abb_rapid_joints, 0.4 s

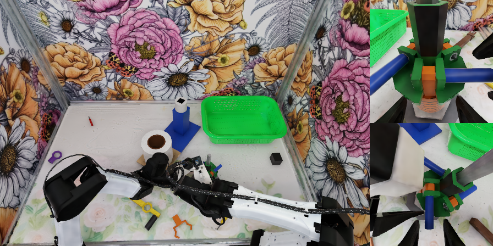R joints 64 69 49 -50 40 41, 204 -131 141, 70 -5 -72, 18 -95 25, 32. L joints -48 109 47 39 29 12, 253 -107 86, 16 -93 -34, -99 -17 -1, 65. Camera -145 -50 876, 65 -1 -76, -2 -100 0
T_ROB_R: MoveAbsJ [64.2,69.4,49.2,-50.1,40.4,41.0], vmax, fine, tool0;
T_ROB_R: g_MoveTo 32.1;
T_ROB_L: MoveAbsJ [-48.4,109.1,46.8,39.2,29.1,12.3], vmax, fine, tool0;
T_ROB_L: g_MoveTo 64.8;

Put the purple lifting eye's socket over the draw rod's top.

T_ROB_R: MoveAbsJ [64.2,69.1,49.2,-50.3,40.4,41.0], vmax, fine, tool0;
T_ROB_R: g_MoveTo 33.4;
T_ROB_L: MoveAbsJ [-48.4,109.1,47.0,40.0,29.0,11.9], vmax, fine, tool0;
T_ROB_L: g_MoveTo 65.8;
